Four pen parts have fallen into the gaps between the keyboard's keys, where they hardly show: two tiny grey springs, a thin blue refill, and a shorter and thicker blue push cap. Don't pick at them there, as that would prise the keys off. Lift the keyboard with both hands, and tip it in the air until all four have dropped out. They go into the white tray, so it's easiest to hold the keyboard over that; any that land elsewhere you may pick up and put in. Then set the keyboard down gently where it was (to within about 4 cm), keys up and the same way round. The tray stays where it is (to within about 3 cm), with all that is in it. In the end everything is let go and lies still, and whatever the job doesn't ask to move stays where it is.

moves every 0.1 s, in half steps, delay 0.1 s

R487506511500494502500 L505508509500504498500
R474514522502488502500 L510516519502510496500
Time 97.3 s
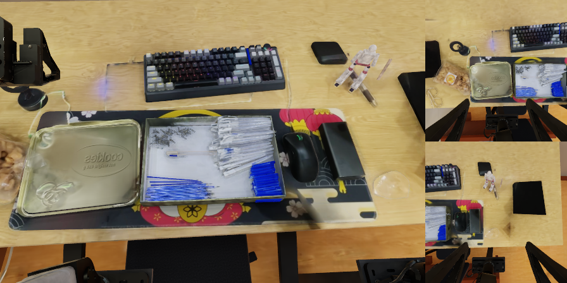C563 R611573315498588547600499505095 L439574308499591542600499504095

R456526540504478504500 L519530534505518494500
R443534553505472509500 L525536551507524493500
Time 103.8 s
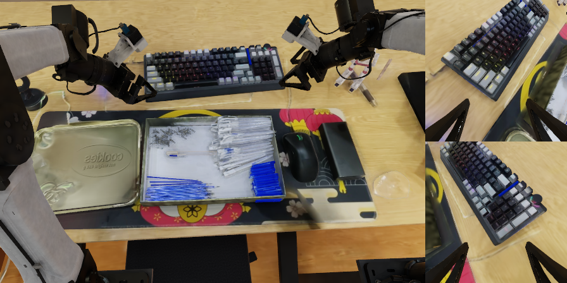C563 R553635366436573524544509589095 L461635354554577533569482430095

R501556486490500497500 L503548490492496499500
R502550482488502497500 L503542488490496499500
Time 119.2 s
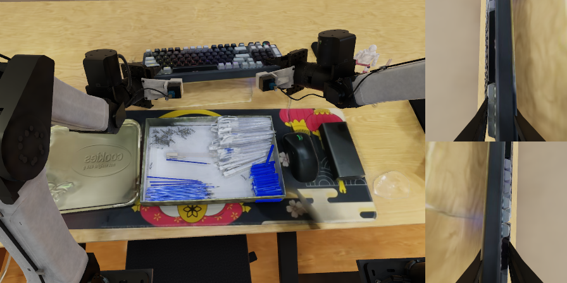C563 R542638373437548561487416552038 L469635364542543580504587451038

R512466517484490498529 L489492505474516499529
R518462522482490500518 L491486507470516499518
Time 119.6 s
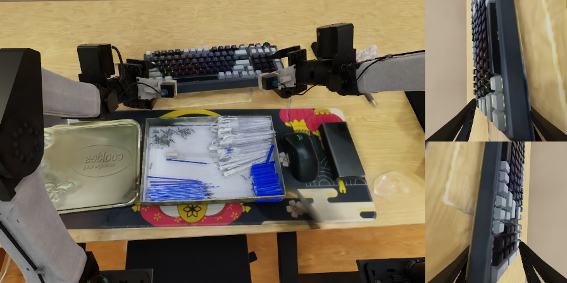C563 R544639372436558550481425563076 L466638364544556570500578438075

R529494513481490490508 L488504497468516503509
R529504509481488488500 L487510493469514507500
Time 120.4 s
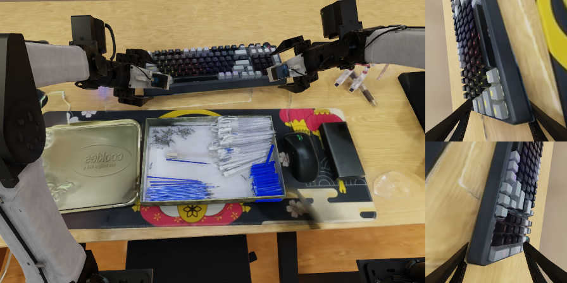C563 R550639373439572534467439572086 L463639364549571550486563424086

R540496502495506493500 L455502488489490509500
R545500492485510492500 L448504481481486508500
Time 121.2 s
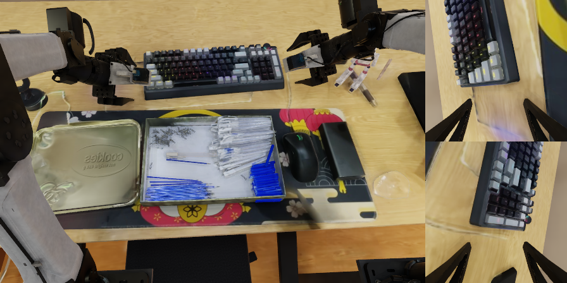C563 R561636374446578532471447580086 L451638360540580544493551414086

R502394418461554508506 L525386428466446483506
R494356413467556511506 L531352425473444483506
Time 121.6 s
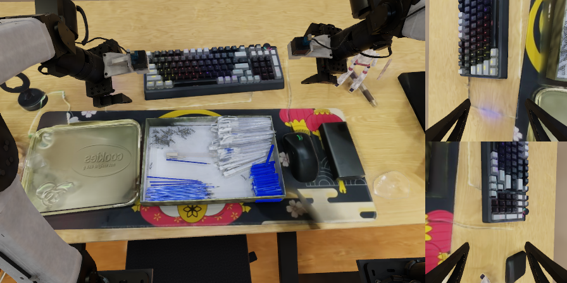C563 R561623364451581531492460591092 L452625351534584541516538409092

R495398425473542511500 L532388439480458482500
R496412437477536510500 L529398451485464485500
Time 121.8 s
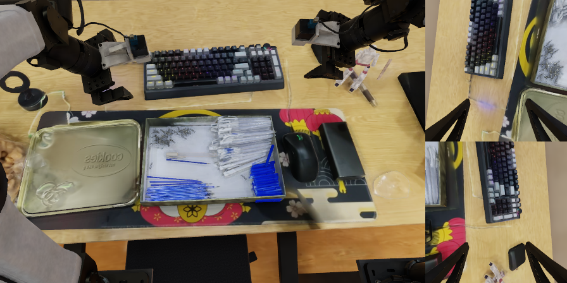C563 R559613359452581532502464593093 L455616346533585540526533409093

R497424453483528508500 L524408464493474487500
R495426465491522507500 L520416476497480490500
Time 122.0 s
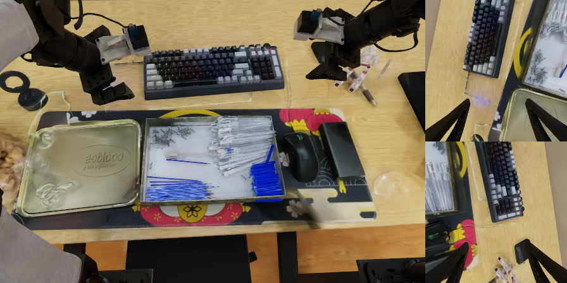C563 R559609354453583531510470595093 L457612342532586539534528410093

R498438478497514506500 L515432489503488492500
R497448488502508504500 L514446497507494495500
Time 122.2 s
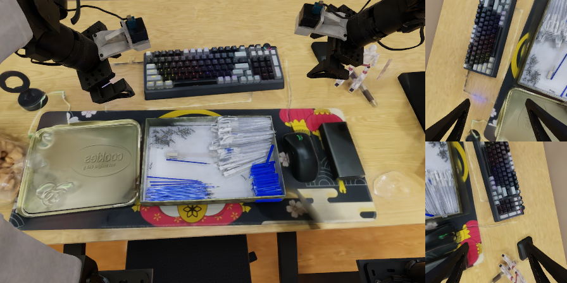C563 R558606352454583530514473595093 L457608340532587538538526411093

R508484481494506499500 L508476485496494500500
R515516471485506492500 L503500474488494503500
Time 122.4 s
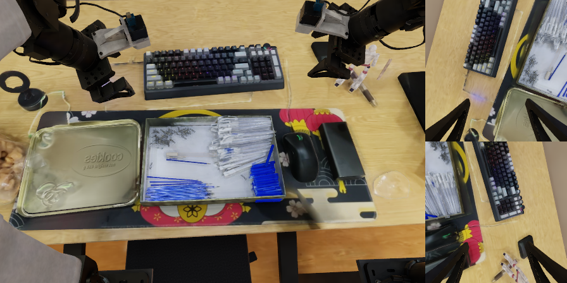C563 R558605352454584530515474595093 L457608340532587538539524411093

R515516473485506492500 L504498476488494503500
R510512477486506495500 L506494482492496499500
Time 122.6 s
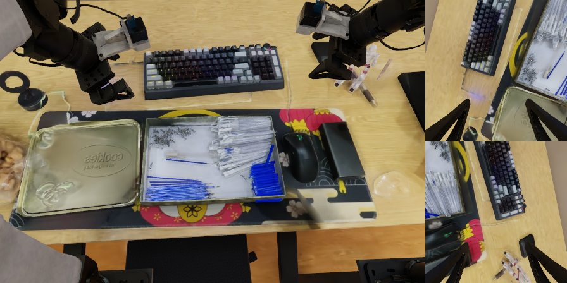C563 R559606351456585529515475596093 L457609339530588536539523411093

R506506482490504497500 L509488489
R503504486492504499500 L511486493
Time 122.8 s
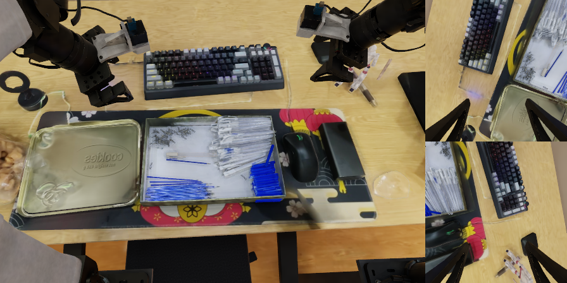C563 R560606350457586528515477596093 L457609338530589534540521411093

R501502488494504499500 L511486495
R501502490494504499500 L511484495
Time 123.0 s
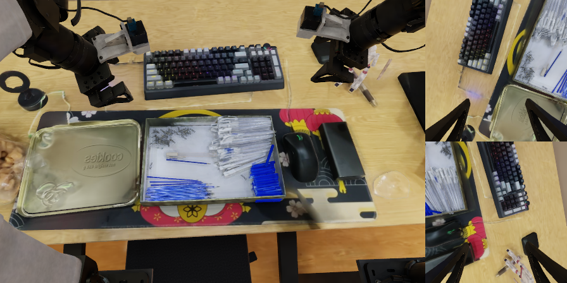C563 R560607350457586527515477596093 L457609337530589534540521411093

R501502490494504499500 L510484497
R499500490494504501500 L510484497
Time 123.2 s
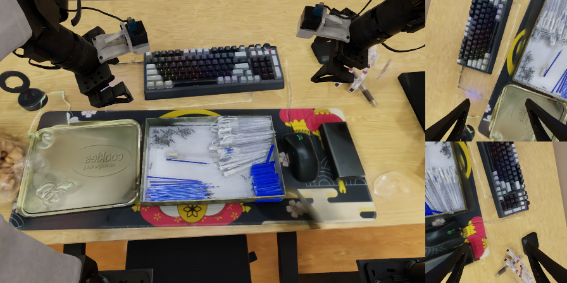C563 R560607350458586527515477596093 L457609337530589533540520411093

R499500490494504501500 L508484499
R499500490494504501500 L508484499
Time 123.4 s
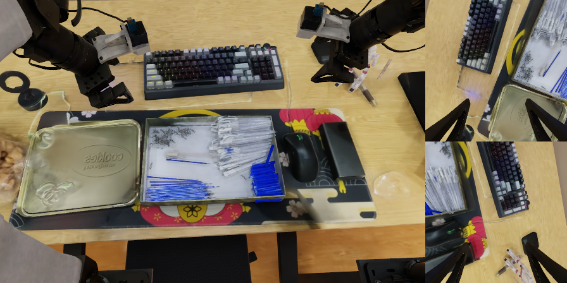C563 R560607350458586527516477596093 L457609337530590533540520411093

R499500490494502501500 L508484501
R499500490494502501500 L508484501
R499500490 L508484501
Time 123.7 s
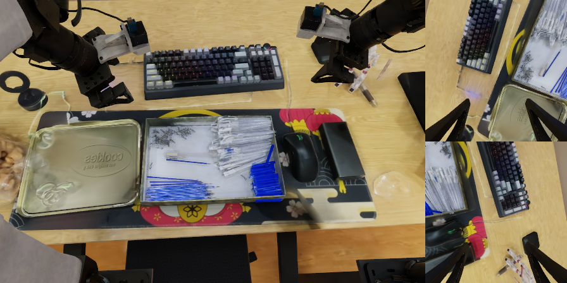C563 R560607349458587527516478596093 L457609337530590533540520411093

R499500492 L508484501
R499498494 L508484501
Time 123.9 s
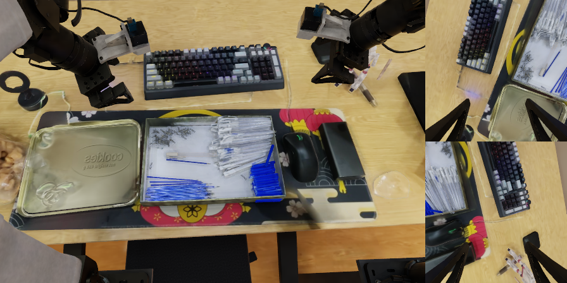C563 R560607349458587526516478596093 L457609337530590533540520411093

R499498494 L508484501
R499498494 L506484501
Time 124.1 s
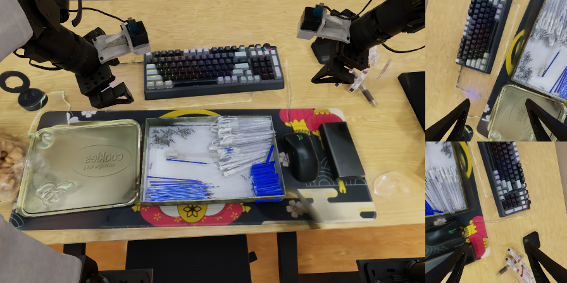C563 R560607349458587526516478596093 L457609336530590532541519411093

R499498494 L504484502
R499498494 L504484504
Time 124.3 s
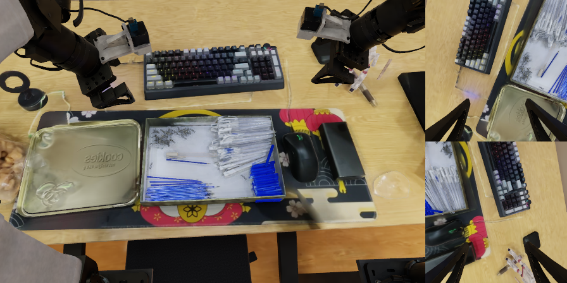C563 R560607349458587526516479596093 L457609336530590532541518411093

R498498496 L504484504
R496498496 L502484504
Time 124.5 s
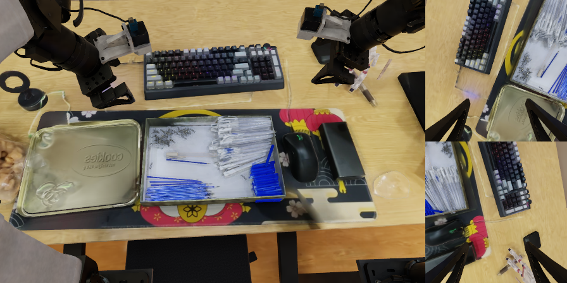C563 R560607349458587526516479596093 L458609336530590532541518411093

R496498496 L502484504
R496498496 L502484504
R496498496 L502484504
R496498496 L502486504
R498498496 L502486504
R498498496 L502486504
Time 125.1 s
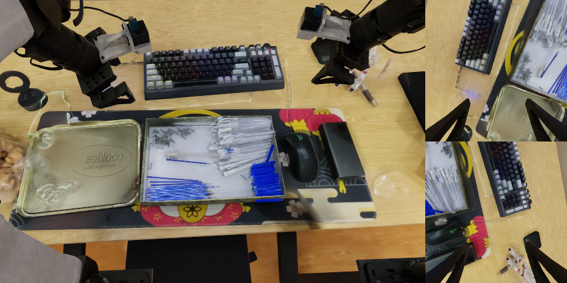C563 R560607349458587526517479596093 L458609336530590532541518411093

R498498498 L502486504
R496498498 L502488502
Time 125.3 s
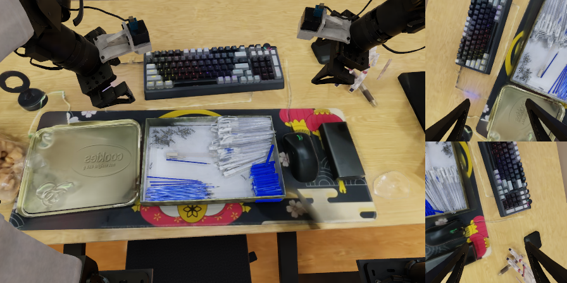C563 R560607349458587526517479596093 L458609336530590532541518411093

R496496498 L502488502
R498496498 L502488502
R498496498 L502490502
R496496498 L502488502
R496496498 L502488502
R496496500 L502488502
R496496500 L502490502
R496496498 L502490502
R496496500 L502490502
R496496500 L502490502
R496496500 L502490502
R496496500 L502490502
R496496500 L502492502
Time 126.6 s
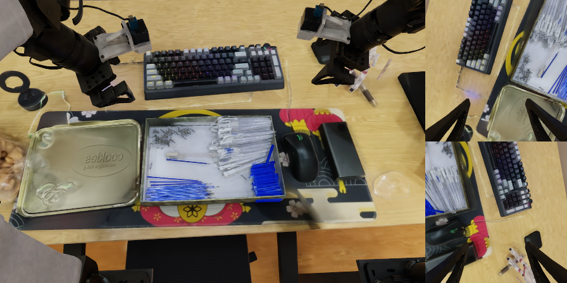C563 R560607348458587525517480596093 L458608337530590533541519411093

R496496500 L502494502
R498496500
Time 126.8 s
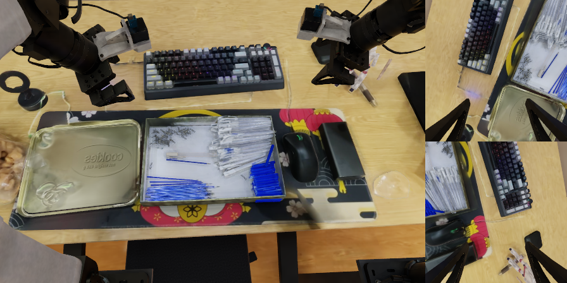C563 R560607348458587525517480597093 L458608337530589534541520411093

R498496500
hold
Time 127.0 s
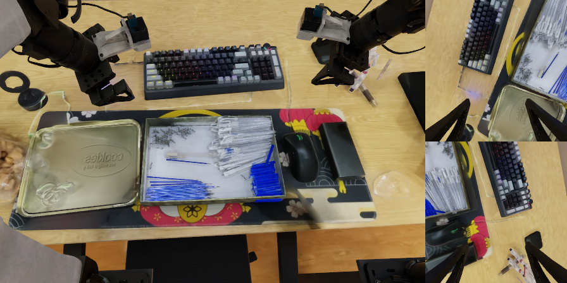C563 R560607348458587525517480597093 L458607337530589534541520411093

hold
hold
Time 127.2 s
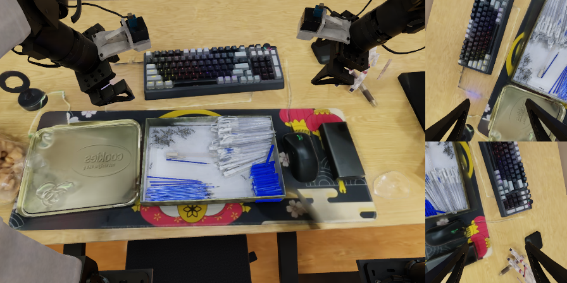C563 R560607348458587525517480597093 L458607337530589534541520411093

hold
hold
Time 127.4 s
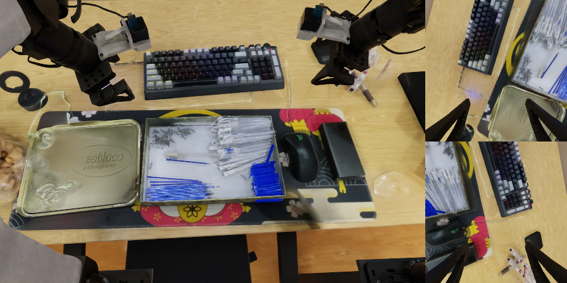C563 R560607348458587525517480597093 L458607337530589534541520411093

done
